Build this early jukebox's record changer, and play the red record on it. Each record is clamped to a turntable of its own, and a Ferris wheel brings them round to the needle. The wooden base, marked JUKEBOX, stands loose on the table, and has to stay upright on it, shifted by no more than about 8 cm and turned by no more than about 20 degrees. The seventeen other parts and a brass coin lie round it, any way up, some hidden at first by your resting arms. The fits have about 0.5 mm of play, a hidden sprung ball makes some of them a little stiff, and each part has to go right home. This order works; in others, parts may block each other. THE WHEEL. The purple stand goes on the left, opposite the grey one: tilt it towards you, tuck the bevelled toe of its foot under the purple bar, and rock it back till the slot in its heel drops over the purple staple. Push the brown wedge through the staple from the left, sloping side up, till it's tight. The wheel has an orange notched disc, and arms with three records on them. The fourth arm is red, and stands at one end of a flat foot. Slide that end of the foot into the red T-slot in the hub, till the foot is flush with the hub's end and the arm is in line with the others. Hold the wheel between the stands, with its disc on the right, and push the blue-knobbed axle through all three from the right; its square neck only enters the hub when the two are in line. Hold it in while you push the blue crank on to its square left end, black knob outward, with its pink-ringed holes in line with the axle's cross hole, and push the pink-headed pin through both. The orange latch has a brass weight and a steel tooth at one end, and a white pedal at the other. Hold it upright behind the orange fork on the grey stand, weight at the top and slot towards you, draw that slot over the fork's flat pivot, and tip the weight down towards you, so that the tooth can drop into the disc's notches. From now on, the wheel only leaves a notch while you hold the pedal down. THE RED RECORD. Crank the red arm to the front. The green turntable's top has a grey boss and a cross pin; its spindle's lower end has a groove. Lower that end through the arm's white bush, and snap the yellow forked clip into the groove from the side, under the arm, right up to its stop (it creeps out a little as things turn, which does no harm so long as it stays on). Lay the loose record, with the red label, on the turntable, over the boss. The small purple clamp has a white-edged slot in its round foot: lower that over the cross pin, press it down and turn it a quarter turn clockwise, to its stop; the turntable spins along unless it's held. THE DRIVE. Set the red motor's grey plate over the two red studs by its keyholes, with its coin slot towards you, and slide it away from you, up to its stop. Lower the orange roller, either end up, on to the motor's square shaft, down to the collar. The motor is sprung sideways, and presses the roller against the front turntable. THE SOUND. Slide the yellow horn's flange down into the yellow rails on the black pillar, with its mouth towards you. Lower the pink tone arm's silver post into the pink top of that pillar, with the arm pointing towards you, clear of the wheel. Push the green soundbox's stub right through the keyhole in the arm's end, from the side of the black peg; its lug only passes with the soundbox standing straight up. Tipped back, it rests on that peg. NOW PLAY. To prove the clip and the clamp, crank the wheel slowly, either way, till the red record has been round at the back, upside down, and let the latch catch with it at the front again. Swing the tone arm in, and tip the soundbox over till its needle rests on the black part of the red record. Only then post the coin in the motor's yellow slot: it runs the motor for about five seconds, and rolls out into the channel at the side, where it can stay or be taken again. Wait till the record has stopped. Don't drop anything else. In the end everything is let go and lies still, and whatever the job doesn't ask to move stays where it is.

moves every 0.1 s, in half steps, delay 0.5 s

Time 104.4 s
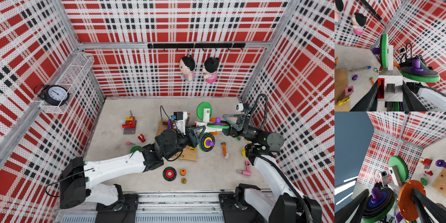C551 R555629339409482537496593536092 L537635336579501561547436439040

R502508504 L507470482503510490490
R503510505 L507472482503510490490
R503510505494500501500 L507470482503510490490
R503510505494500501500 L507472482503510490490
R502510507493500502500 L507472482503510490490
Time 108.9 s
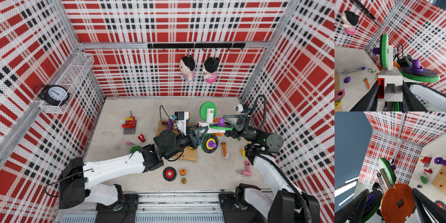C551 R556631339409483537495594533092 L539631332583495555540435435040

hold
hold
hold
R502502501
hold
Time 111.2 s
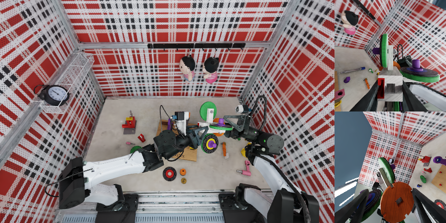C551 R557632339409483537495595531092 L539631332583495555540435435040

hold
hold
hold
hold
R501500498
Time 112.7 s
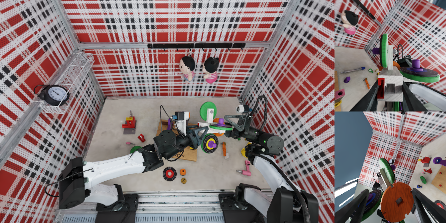C551 R558631339409482538495595532092 L539631332583496555540435435040

hold
hold
hold
R498500499
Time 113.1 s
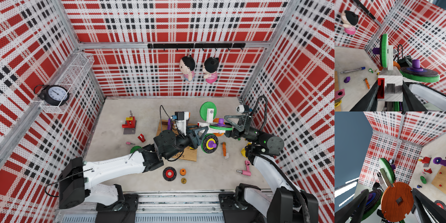C551 R558631339409482538495595532092 L539631332583496555540435435040

R500500500
hold
R502500501
hold
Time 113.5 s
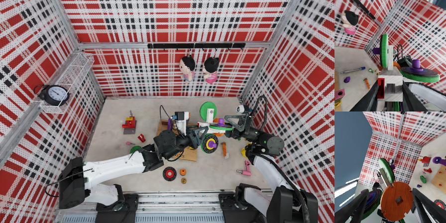C551 R558632339409483538495595531092 L539631332583496555540435435040

hold
R503500500
hold
hold
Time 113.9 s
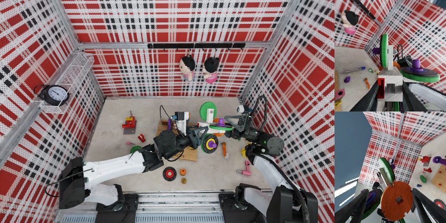C551 R558632338409483537495595531092 L539631332583496555540435435040

hold
R500502500497500500500
hold
hold
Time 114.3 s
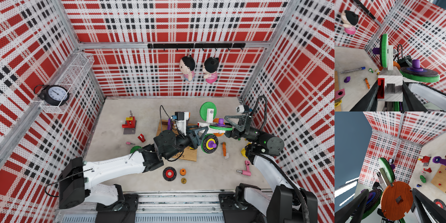C551 R558632339409483537495595531092 L539631332583496555540435435040

R503502500
hold
hold
hold
hold
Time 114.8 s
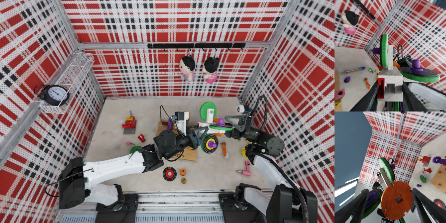C551 R558632339409483537495595531092 L539631332583496555540435435040

hold
hold
hold
hold
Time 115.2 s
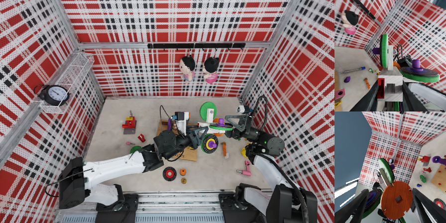C551 R559632339409483537495595530092 L539631332583496555540435435040

R501500498
hold
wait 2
R502502501
hold
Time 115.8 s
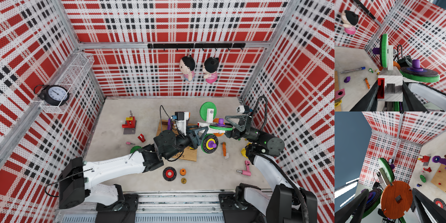C551 R559632338409483537495595530092 L539631332583496555540435435040

hold
hold
hold
hold
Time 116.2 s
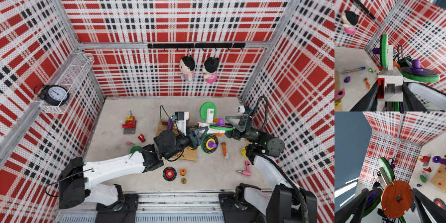C551 R559632338409483537495595531092 L539631332583496555540435435040

hold
hold
R502500501
hold
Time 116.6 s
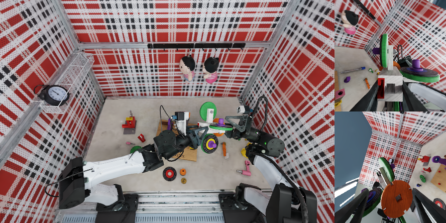C551 R559632338409483537495595531092 L539631332583496555540435435040

hold
hold
R501500498
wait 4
R501500498
hold
R503500500
hold
hold
R501500498500500500500
hold
hold
R501498498
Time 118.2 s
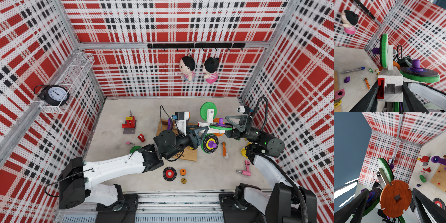C551 R559633339409484538495595530092 L539631332583496555540435435040

R501500498
hold
R503500500
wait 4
R503502500
hold
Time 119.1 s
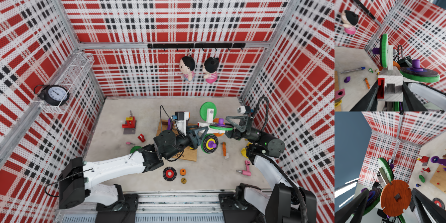C551 R560633338409484538496595531092 L539631332583496555540435435040

hold
hold
hold
hold
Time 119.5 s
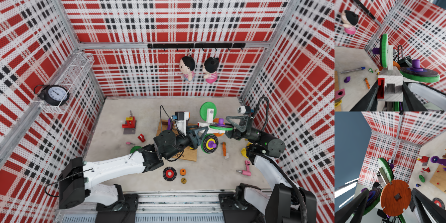C551 R560633338409484538496595530092 L539631332583496555540435435040

R503500500
hold
hold
R503500500
R504500498
R506500499
R502500501499500502500
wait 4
R507496516506506499468
R516490531510512498468
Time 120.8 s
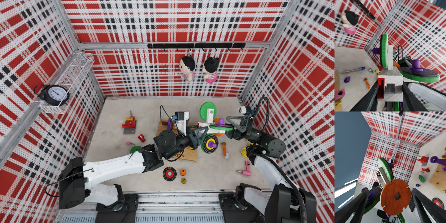C551 R560633338409484539496595530092 L539631332583496555540435435040

R529486555519524492483 L508512499499500507490
R543478577527532489500 L514524499496500515490
R539476569527530489500 L514526499496500515490
R544482573526532485500 L527546496494498526490
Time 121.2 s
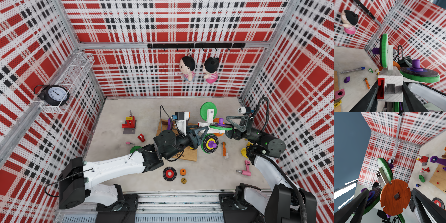C551 R560633338409484539496595530085 L539631332583496555540435435040

R549486576528536479500 L541560495494498536490
R540484562524530483500 L538550498496498530490
R545492565523532478500 L540564499495496537490
R548500568522534474500 L540574499493496543490
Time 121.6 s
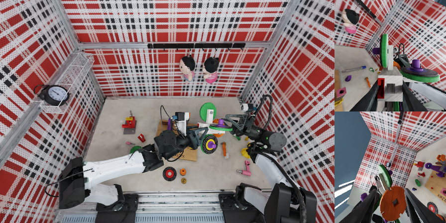C551 R563633345412485545502594535061 L539633332583499555542436436040

R542496556519528477500 L533554501495496535490
R544500554519528471500 L535562498495496537490
R548506555520530467500 L535574498496496543490
R540500546517524470500 L530558501496496536490
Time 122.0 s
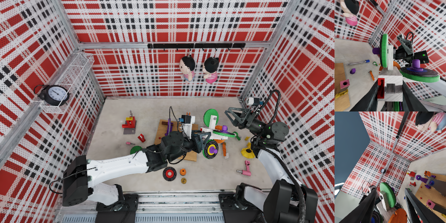C551 R569632354418486555514589543061 L543640330583512554549439438040

R544506544515524466500 L533570498495496540490
R547512544515526460500 L531578497494496545490
R538506536514520467500 L526560500496496536490
R542512534512520463500 L528572497494496542490
